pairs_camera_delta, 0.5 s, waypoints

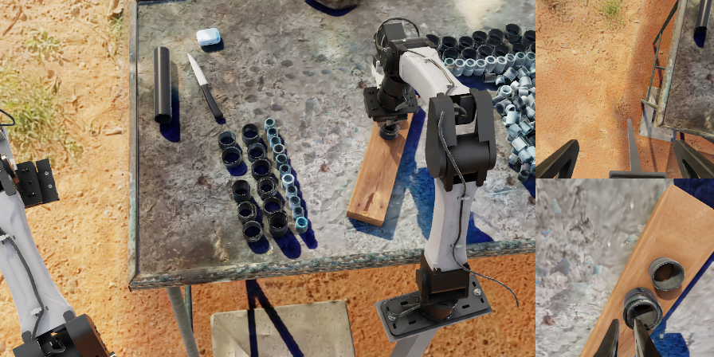R 247 -123 1456, -2 41 91, 99 -11 7, 16. L -405 25 1105, -14 9 99, 95 -26 16, 92. Camera 1255, 0 -52 -86

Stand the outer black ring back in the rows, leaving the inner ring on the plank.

R: position x=+15 y=-7 z=-5 rotation rx=+1.7 ry=+0.2 rz=+0.0 grip=+50 | L: position x=+0 y=+0 z=+0
